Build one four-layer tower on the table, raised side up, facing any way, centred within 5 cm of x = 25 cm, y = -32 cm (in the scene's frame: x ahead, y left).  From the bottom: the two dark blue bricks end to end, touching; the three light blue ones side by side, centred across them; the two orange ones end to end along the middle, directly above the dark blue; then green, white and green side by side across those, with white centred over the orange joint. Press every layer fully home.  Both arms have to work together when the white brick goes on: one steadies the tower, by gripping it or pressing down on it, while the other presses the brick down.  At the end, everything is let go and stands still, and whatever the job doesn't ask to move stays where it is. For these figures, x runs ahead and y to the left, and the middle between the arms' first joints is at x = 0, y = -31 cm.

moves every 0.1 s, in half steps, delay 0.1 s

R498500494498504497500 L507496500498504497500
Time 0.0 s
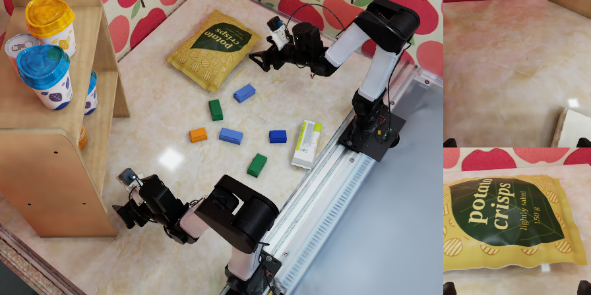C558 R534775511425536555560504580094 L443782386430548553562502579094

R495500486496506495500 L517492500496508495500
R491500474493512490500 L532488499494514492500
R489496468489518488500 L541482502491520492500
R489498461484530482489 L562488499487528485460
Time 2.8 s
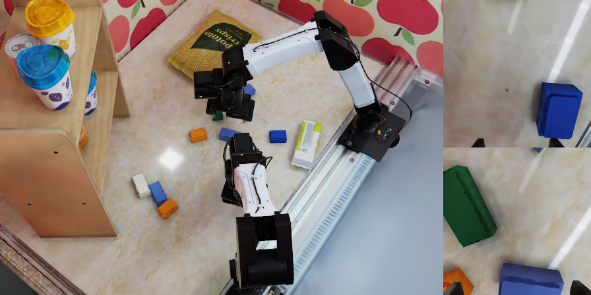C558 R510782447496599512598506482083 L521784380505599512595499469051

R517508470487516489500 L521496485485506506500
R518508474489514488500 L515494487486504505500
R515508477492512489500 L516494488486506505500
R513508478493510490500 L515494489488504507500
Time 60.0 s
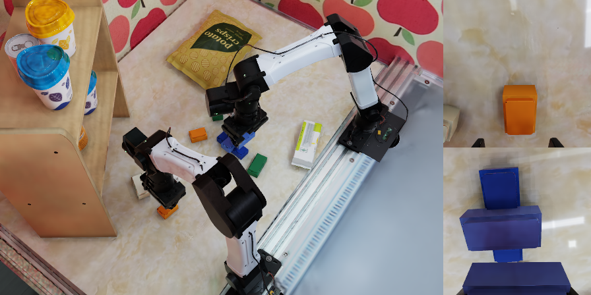C558 R520778427500600499572501570063 L469781381500600500569499428051

R499500481500490497490
R499500486500492497490
R501500492 L497498502
R501500492 L497498502
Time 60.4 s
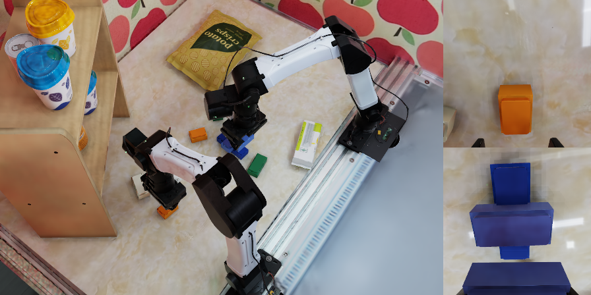C558 R520778425500600499570501571063 L469781380501600499569498427051

R501500492 L497498502
R501500492 L498498504
R502502493 L498498504
R502502496 L498498504
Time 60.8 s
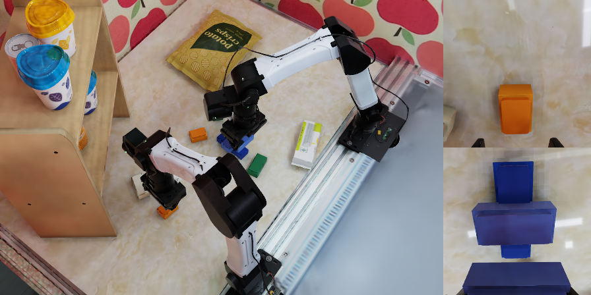C558 R520778425500600499569500573063 L469781380501600499569498428051

hold
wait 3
R503512498 L500508500
R505524494 L502514499
R505536494 L503530498
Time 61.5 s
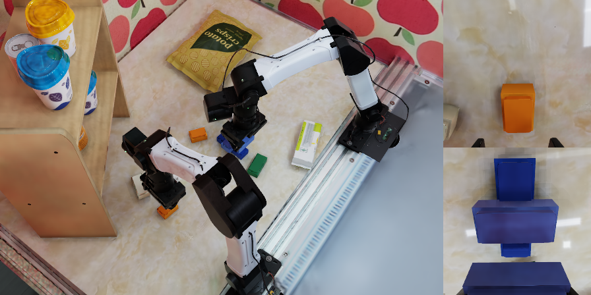C558 R520778424501600499568500573063 L469781380501600499569499428051

R505542496 L502544496
R502536499 L505546494
R497528502 L502544496
R497522502 L500542497
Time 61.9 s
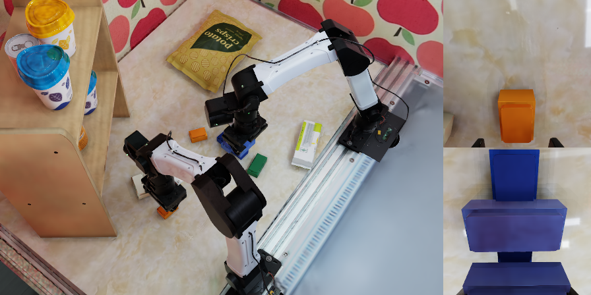C558 R521782424502600500567499574063 L469784380500600500569500428051

R498520504 L500542497
R499520506 L504540495
R499520508 L504538495
R495520511 L504538495
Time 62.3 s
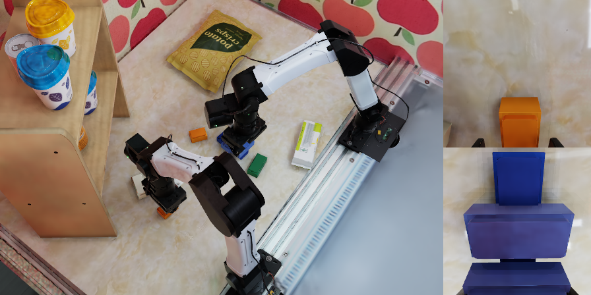C558 R520783424501600499567500574063 L469787381499600501569501428051

R495518511 L504534495
R495516511 L505528494
R495514511 L507524492
R494512512 L507522492495500496500
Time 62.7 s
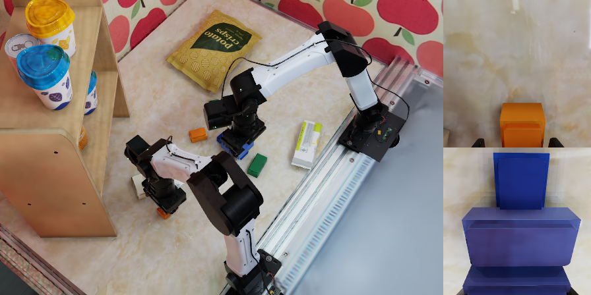C558 R520785424501600500567499574063 L469789381499600501569501428051

R495510511 L508520491495500496500
R495508511 L508520491495500496500
R495508511 L507518492
R495508511 L504512495
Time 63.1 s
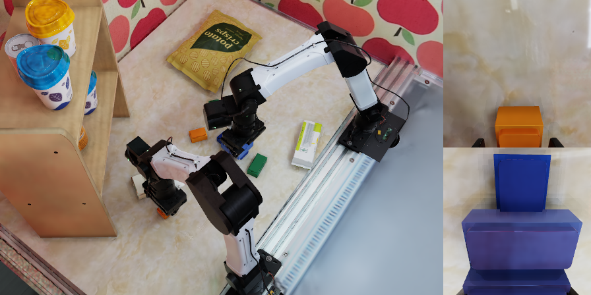C558 R520785424501600500567499575063 L469791380500600499569500427051

R497508510 L500504500
R502508506
R504506502
hold
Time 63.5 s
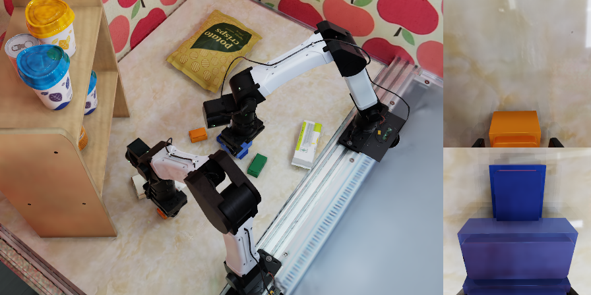C558 R519786425501600499568500574063 L469792380500600499569499428051

hold
hold
R500502500 L500500500500500500468
L500500500500500500468
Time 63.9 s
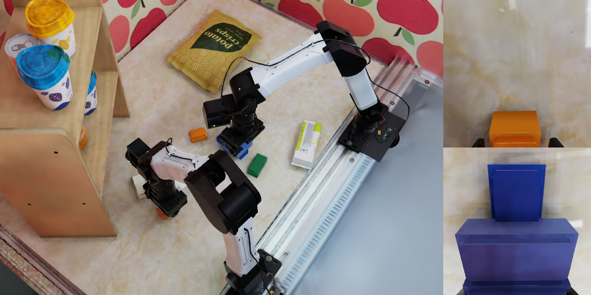C558 R519786425501600499568500574063 L469792380500600499569499428044

R504510502500500497490 L500500500500500500482
R507516502501500494490 L502500499499500498488
R514528505501500492490 L502500499499500498488
R521540505503500488490 L500500500500500500488
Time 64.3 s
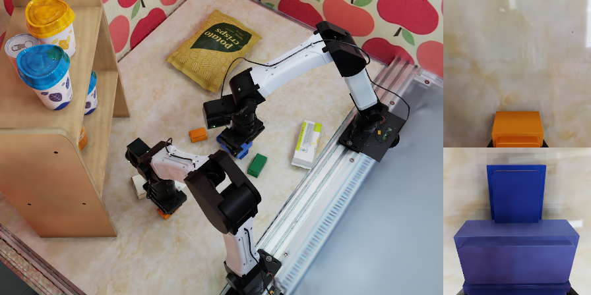C558 R519786425501600499568500574063 L469792380500600499569499427031

R530552507504500482490
R539562509506500478490
R537556510506500478490
R534554510505500479490
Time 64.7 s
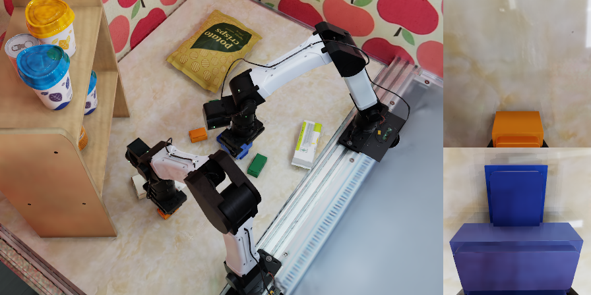C558 R519787425501600499568500574063 L469792380500600499569499427031

R528542507505500484490
R522534506503500488490
R518528504503500490490
R515522504503500490490
R512518503502500493490
R510514503502500496490
R506508501
R503504500502500499490
R501502502
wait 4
R500498500500500500531
R498492501500500500531
R498486501500500500521
R498482501
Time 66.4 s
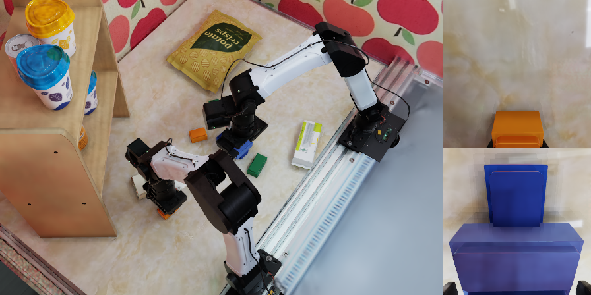C558 R519787425501600499568500574092 L469792380500600499569499427031

R498472501
R497464500
R496444501
R495428504
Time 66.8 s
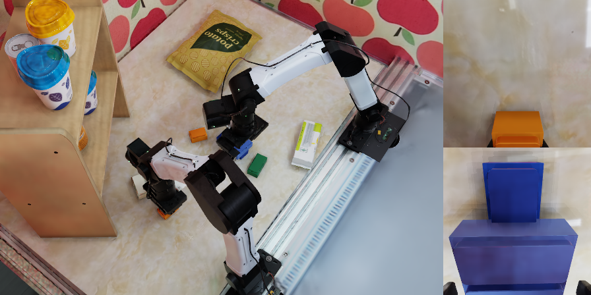C558 R520786425502600500568499574092 L469792380500600499569499427031

R499424518
R503426535501502504500
R513442562502504506500
R514448579505506511500
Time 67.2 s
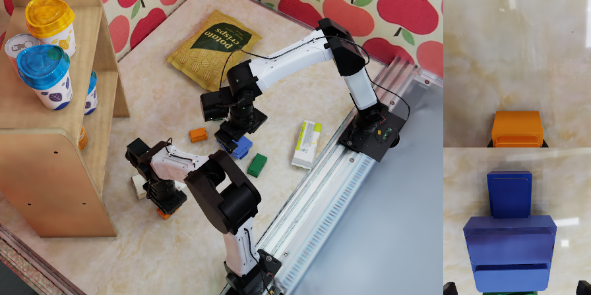C558 R519780428503600500568498573092 L469792380500600499569499427031

R511456569507504512500
R508472571509504513500
R504486574512502516500
R503492582511504519500
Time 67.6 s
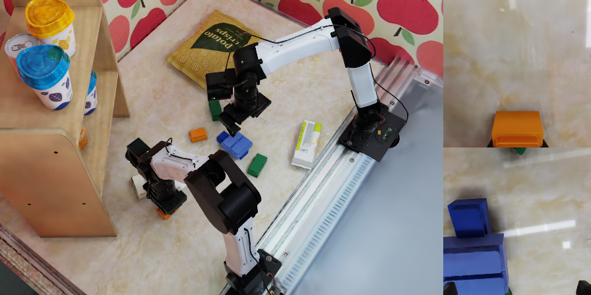C558 R521778440501600502571498570092 L469792380500600499569499427031

R499490590513504521500
R490486592513504525500
R487488587515502524500
R488488585515502524500
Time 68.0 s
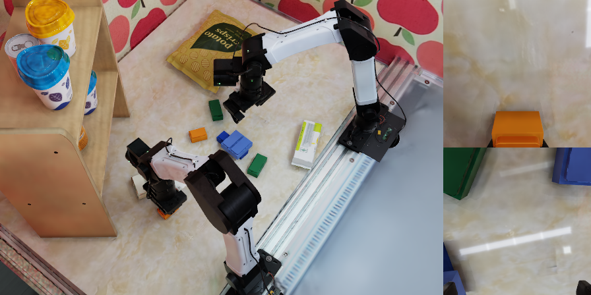C558 R524781454498600507575497566092 L469792380500600499569499427031

R488486581515502524500
R487482574515502524500
R484478556513500521500
R483476545511500519490
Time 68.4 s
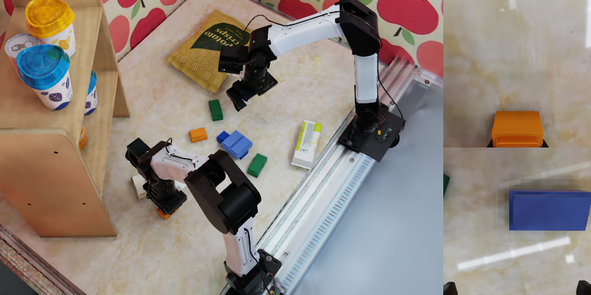C558 R526783466494599512577497564092 L469792380500600499569499427031

R484476539510500517490
R489478535511500515494
R489476533511500515500
R489474528509500516500
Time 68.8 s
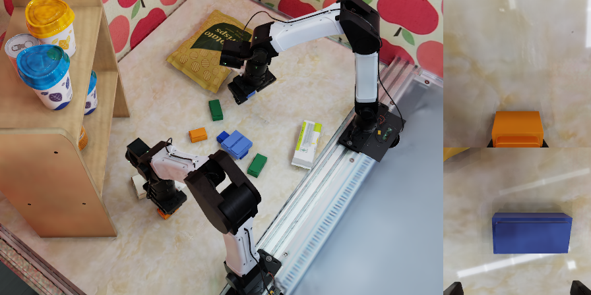C558 R525784471491599514577498563083 L469792380500600499569499427031

R489474525508500514500
R489474525508502514500
R489474525508502514500
R489474523509502513500
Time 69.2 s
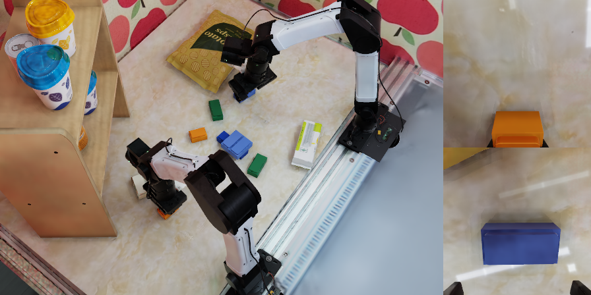C558 R526785474490598516578498563083 L469792380500600499569499427031

R490472517507500512500
R489472513507500512500
R490472510505500511500
R492472509505500511500
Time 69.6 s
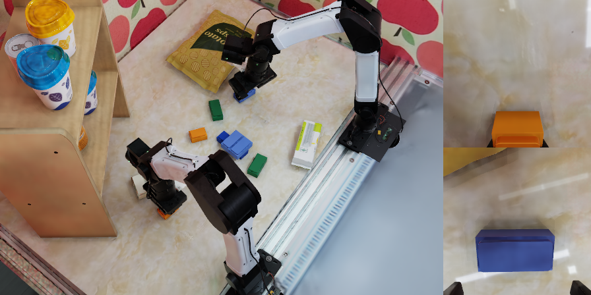C558 R526785475489598517578498563083 L469792380500600499569499427031

R490472507505500511500
R490472507505500511500
R490476507504500509500
R495486506504500505500
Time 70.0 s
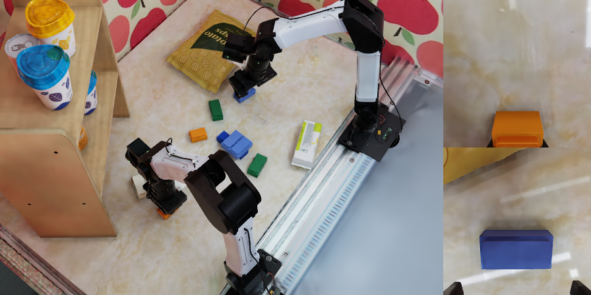C558 R525783476486597518578499563083 L469792380500600499569499427031

R498496504
hold
hold
hold
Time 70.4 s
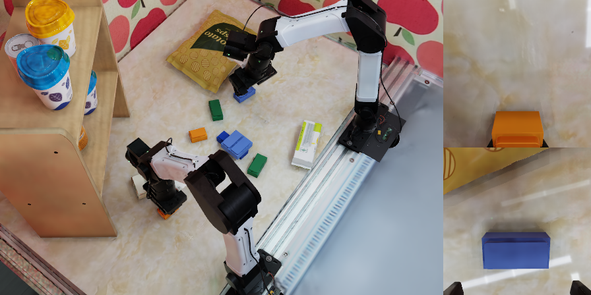C558 R525781476485597519578500563083 L469792380500600499569499427031

R497506502
R495512504
R493526508500502500500
R494538509
R496548508
R499544506
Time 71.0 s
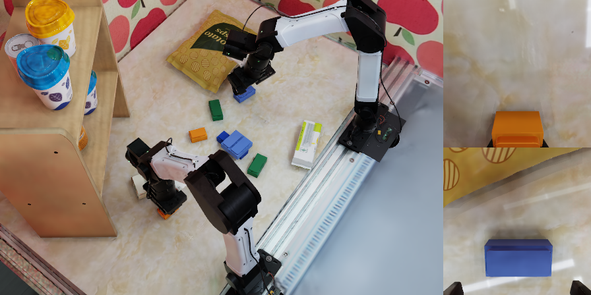C558 R523782478483597520578501562083 L469792380500600499569499427031

R498540504
R498534504
R500538503
R504540502
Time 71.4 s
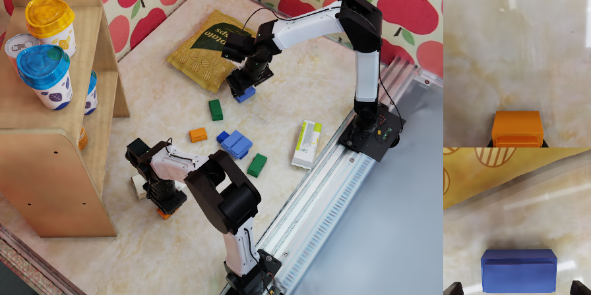C558 R522786478483596520578501562083 L469792380500600499569499427031

R504536499
R503534500
R501536502
R503534500
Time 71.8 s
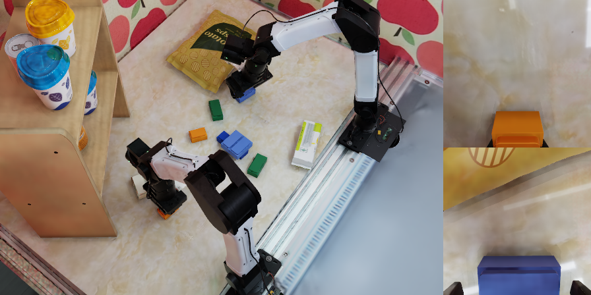C558 R522788479483596520578501562083 L469792380500600499569499427031

R507530500
R506524498
R508522497
R508522497
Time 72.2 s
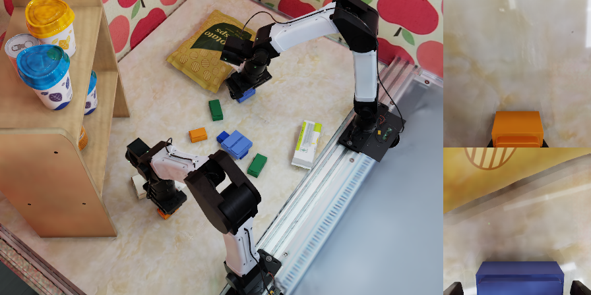C558 R521789479483596520578501562083 L469792380500600499569499427031

R509522498
R508520497
R506514498
R502506499
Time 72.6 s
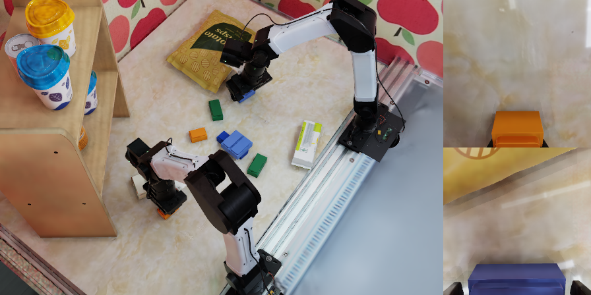C558 R522792479485597520578500562083 L469792380500600499569499427031

hold
hold
R500500500498500501468
R500500500498500501467
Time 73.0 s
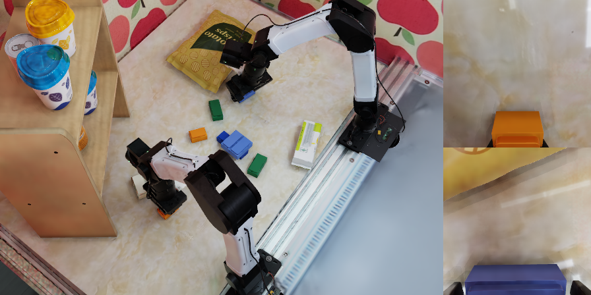C558 R523792479485597519578500562076 L469792380500600499569499427031

R499500498498500501482
R500500497500500500488
R500500497500500500488
R500500497500500500488
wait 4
R499492496
R499484496
R494470482
R486454468500498500490
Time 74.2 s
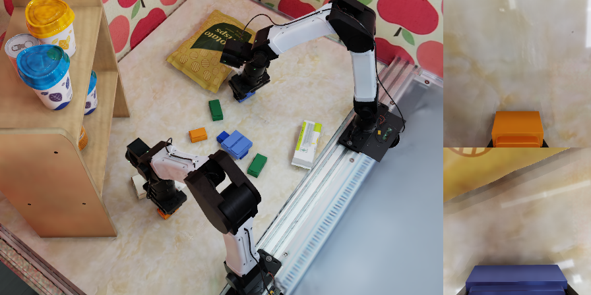C558 R523792479485597519579500562063 L469792380500600499569499427031

R474446445500494503490
R462440428501492504490
R467448435501496504490
R470452435502496503490
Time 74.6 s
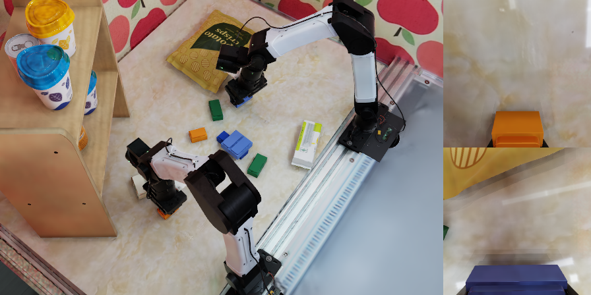C558 R519788470485597518575500566063 L469792380500600499569499427031

R471456434501498502490
R471462434503498500490
R469466431503496500490
R473470430503496498490
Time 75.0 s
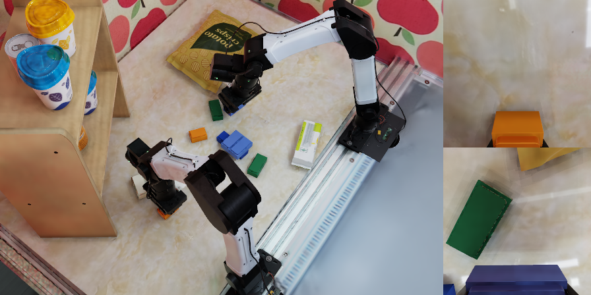C558 R514782458482597516572502570063 L469792380500600499569499427031

R475472436
R476472441504498499490
R480474450
R486478461504500499490
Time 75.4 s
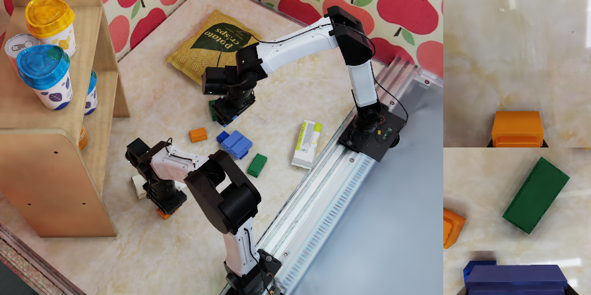C558 R509779447481597515568502573063 L469792380500600499569499427031

R487480469
R489486478
R489490481504502499490
R490492483
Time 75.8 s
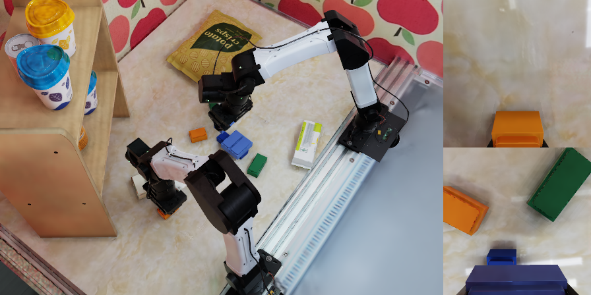C558 R507778441481597515568502574063 L469792380500600499569499427031

R490492483
R491492487
R490496490
R492500493
